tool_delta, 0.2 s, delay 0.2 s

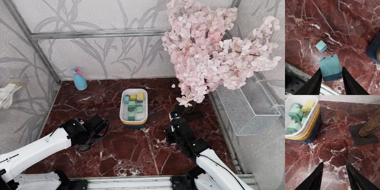R 141 744 365, -14 71 69, 98 -1 21, 57. L -273 739 312, -18 92 34, 80 -7 60, 46. Camera 873, -1 78 63, 100 2 0

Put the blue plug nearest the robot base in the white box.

R500500500500500500499 L524618453492498538454
